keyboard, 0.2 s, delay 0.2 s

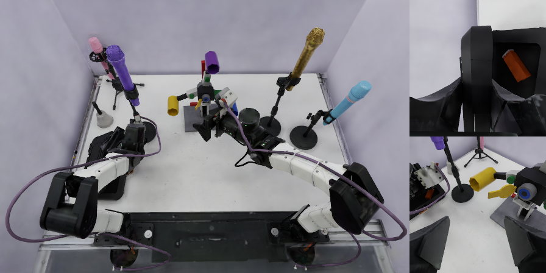R -11 688 482, -77 12 63, 64 11 76, 80. L -378 833 452, -67 47 58, 56 83 -1, 37. Camera 948, -1 86 51, 100 1 0

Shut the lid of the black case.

R> x1 L> d4 f5 j3 x37
